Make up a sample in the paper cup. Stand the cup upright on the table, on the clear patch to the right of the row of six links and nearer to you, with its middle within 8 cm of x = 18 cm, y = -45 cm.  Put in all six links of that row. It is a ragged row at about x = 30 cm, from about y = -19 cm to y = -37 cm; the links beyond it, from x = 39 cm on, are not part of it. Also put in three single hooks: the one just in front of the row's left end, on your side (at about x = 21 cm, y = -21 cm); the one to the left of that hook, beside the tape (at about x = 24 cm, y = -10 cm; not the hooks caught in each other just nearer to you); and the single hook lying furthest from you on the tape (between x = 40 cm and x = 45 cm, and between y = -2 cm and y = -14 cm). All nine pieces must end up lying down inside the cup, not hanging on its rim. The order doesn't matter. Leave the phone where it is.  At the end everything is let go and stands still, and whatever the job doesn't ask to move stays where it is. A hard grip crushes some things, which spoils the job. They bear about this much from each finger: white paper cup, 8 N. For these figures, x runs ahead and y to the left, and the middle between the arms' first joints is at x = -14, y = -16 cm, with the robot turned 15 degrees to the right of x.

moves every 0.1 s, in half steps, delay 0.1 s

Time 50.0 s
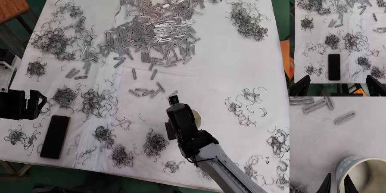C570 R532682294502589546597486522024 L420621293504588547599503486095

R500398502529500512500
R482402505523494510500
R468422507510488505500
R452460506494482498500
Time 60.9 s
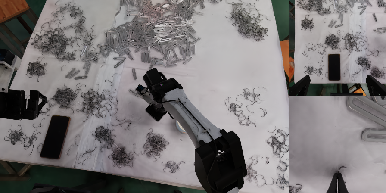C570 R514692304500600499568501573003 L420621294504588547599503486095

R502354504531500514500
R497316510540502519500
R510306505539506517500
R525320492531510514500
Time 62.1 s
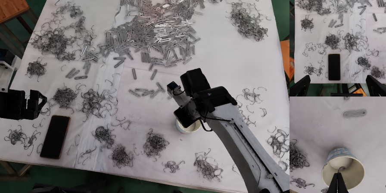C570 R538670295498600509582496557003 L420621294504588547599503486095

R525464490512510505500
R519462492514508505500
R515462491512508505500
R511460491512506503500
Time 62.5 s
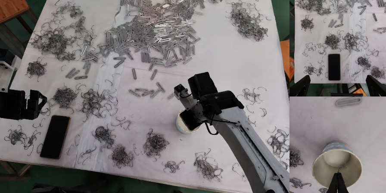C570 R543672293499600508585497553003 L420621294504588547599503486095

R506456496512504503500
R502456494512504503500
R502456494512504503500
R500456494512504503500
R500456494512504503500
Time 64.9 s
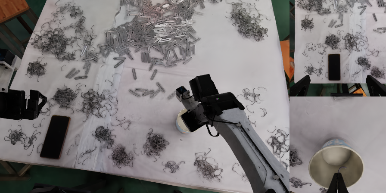C570 R544675291500600504586498551003 L420621294504588547599503486095

R496548506488500497500
R497534510492500499500
R495518514
R495510518500500500500
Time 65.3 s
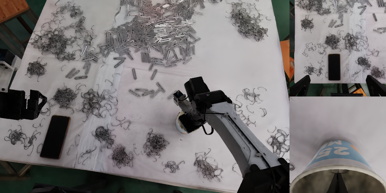C570 R544684290502600494586501551003 L420621294504588547599503486095

R495504518502500500514
R495500518504500500510
R497500514504500500505
R495498514
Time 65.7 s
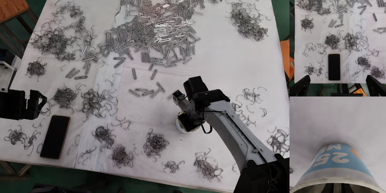C570 R544686291502600494586501551014 L420621294504588547599503486095

R495498512
R495498512
R497480510508500501500
R497462508512500503500
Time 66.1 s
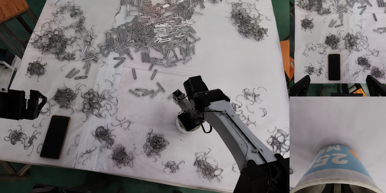C570 R544685291502600495586501550013 L420621294504588547599503486095

R498426504523500506500
R498390504535500507500
R495376508539498509500
R493386509535498509500
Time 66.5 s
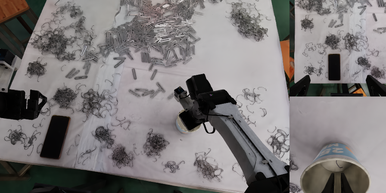C570 R543676293500600505586498550013 L420621294504588547599503486095

R484430519523498506500
R475460534514498505500
R461476557512496505500
R452492574508496505500
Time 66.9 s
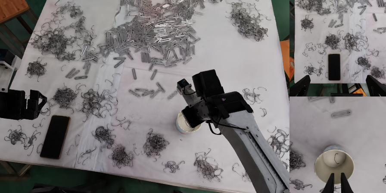C570 R542665296497598517586494550013 L420621294504588547599503486095

R438516597506496505517
R429530612509494507517
R420538625511494509510
R416540629513494511500
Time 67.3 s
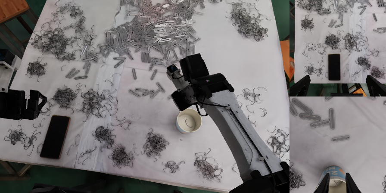C570 R533668314495598521585493552029 L420621294504588547599503486095

R420534623513494511500
R425530610513494511500
R442534577507494509500
R456542550500496506500
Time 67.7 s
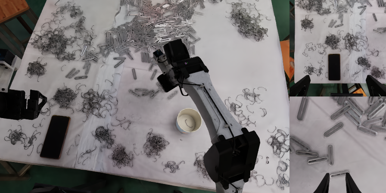C570 R522675335491596528584492553029 L420621294504588547599503486095

R473546518492496503500
R480544504490498503500
R485536493490498501500
R487526491492498503500
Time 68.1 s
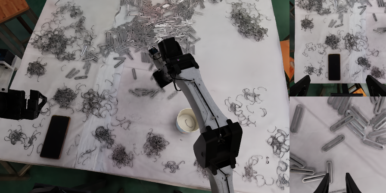C570 R519682340491596527584493554029 L420621294504588547599503486095

R486518495
R488514495
R486512497
R486514495
R486512497
R486512497
R486512497
R486512497
R488510497
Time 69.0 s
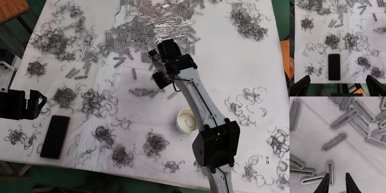C570 R518684339491596525584494554029 L420621294504588547599503486095

R492508499
R496504500
R500504500
R502504498
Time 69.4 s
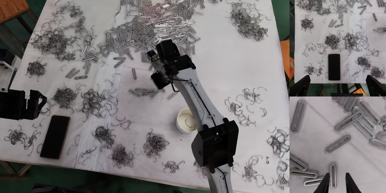C570 R517685339489596524583496555029 L420621294504588547599503486095

R502504498
R502502498
hold
hold
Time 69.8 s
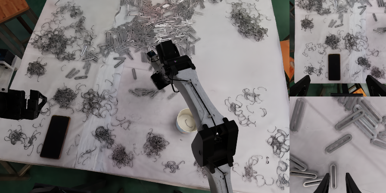C570 R517686339489596524583496555029 L420621294504588547599503486095

R498500496498498502507
R493500491496496504507
R493510489494496504505
R495520490492496503500
R496522494494496500500
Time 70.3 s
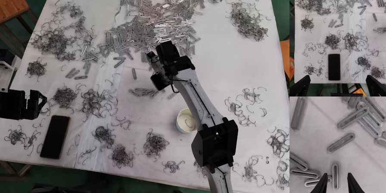C570 R516687338487597522583498555036 L420621294504588547599503486095

R498526496494498500500
R500520498
R498512500498498500500
R498506500
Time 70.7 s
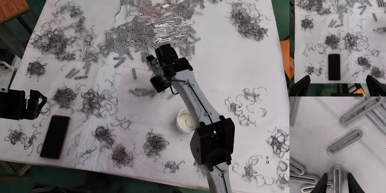C570 R516692337488597518583500556036 L420621294504588547599503486095

R500508500
R500506500
R500506498
R502506498
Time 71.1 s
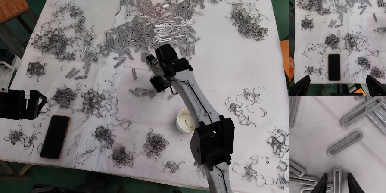C570 R516692337487597519583500556036 L420621294504588547599503486095

R502506496
R502506496
R502506496
R502506496
R502506496
R502506496
R502506496
R502506496
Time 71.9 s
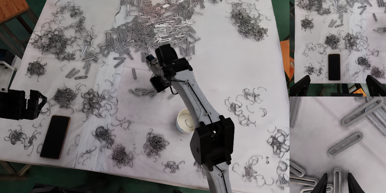C570 R516692337487597519583500556036 L420621294504588547599503486095

R502506496
R502506496
R502506496498500498495
R502506496498500498495
R504506496498500498494
R504506498498500496494
R506506498498500496494
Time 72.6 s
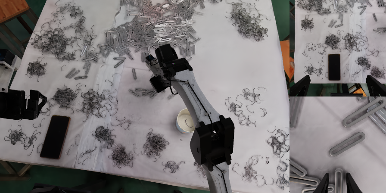C570 R515692337485597519582501557030 L420621294504588547599503486095

R506506498498500496494
R506506498498500496494
R508504499498502496494
R508504501498502496494
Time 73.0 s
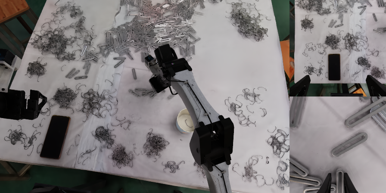C570 R514692336485597518582502557022 L420621294504588547599503486095

R510504501498502496494
R510504501500502496494
R508504501500502498494
R508504499500502498495
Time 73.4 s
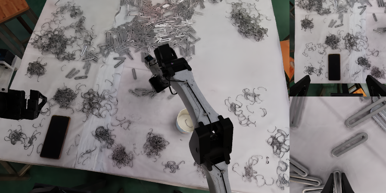C570 R514692337486597518582501557014 L420621294504588547599503486095

R506504500500502498495
R504504500500502498495
R504504500500502498495
R504486500502502500507
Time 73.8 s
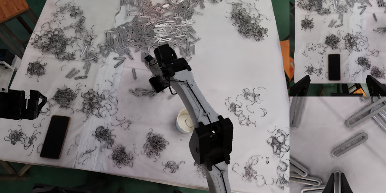C570 R514692337486597518582501557012 L420621294504588547599503486095

R504466502506502502500
R502428504514500503500
R502390506520500504500
R502354506527502508500
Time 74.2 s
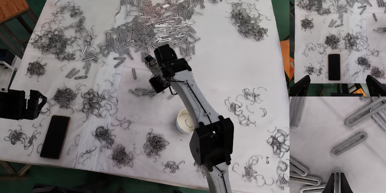C570 R515692336487597518582500557012 L420621294504588547599503486095

R497316512533502513500
R504304498536514517500
R516312481534524519500
R540340445524540518500
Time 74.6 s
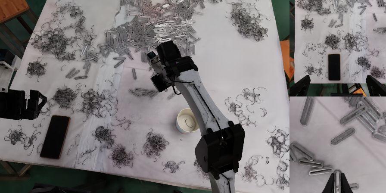C570 R517680333488597523584497555012 L420621294504588547599503486095

R554362429518554521500
R567386414516568521500
R573400408516576521500
R567422414516574521500
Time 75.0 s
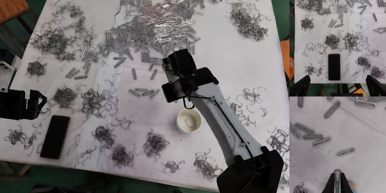C570 R528669316493597523595499532012 L420621294504588547599503486095

R560440429518570521500
R548456450520560520500
R539466463520550518500
R525462482521540516500
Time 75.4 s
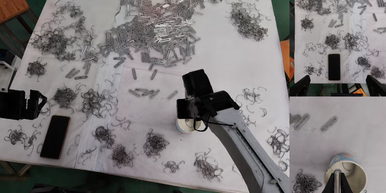C570 R540669299499598521600501501012 L420621294504588547599503486095

R514458495523532514500
R506452505523524512500
R505450508523518512500
R503448510523514512500
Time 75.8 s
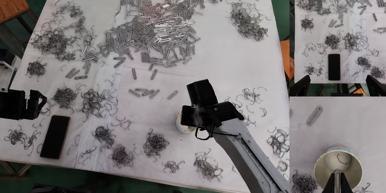C570 R543672294501598521599502487012 L420621294504588547599503486095

R501448512523512510500
R497446516523508510500
R493446519523506510500
R494446521523504510500
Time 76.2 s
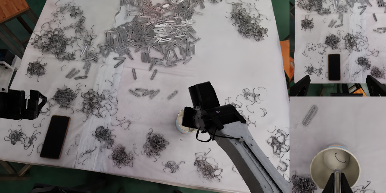C570 R545672292502598521598502482012 L420621294504588547599503486095

R494446521521504510500
R494446521521502508500
R493450519519502509500
R491462515515500507500
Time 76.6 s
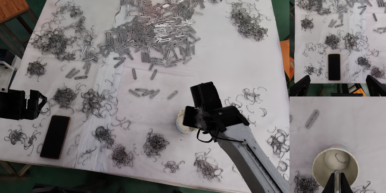C570 R545669293501597525598504481012 L420621294504588547599503486095

R493478511508500505500
R493490509
R494496504
R496496504
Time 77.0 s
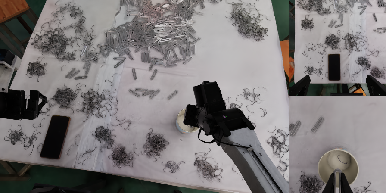C570 R544666294499595530598507481012 L420621294504588547599503486095

hold
hold
hold
hold
